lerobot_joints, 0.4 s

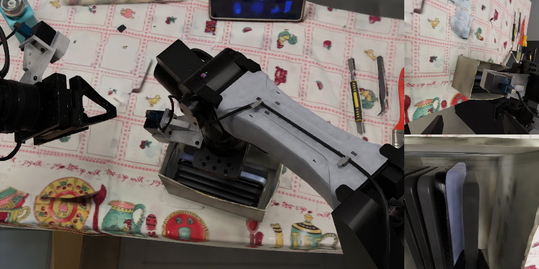R joints 43 109 85 -68 0 -30, 253 5 79, -3 -3 -100, 96 -29 -2, 10. L joints 14 86 74 -78 41 9, 275 184 190, 17 -63 -75, 1 -76 64, 60. Camera 2 -2 861, 35 5 -94, 2 -100 -5
{"right_j1.pos": 42.8, "right_j2.pos": 109.0, "right_j3.pos": 84.8, "right_j4.pos": -68.0, "right_j5.pos": 0.3, "right_j6.pos": -30.3, "right_grip.pos": 11, "left_j1.pos": 13.7, "left_j2.pos": 85.7, "left_j3.pos": 74.2, "left_j4.pos": -77.6, "left_j5.pos": 41.1, "left_j6.pos": 9.1, "left_grip.pos": 63}

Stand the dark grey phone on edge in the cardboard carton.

{"right_j1.pos": 43.1, "right_j2.pos": 107.5, "right_j3.pos": 83.6, "right_j4.pos": -66.8, "right_j5.pos": 0.3, "right_j6.pos": -29.0, "right_grip.pos": 0, "left_j1.pos": 13.7, "left_j2.pos": 85.7, "left_j3.pos": 74.2, "left_j4.pos": -77.6, "left_j5.pos": 41.1, "left_j6.pos": 9.1, "left_grip.pos": 63}
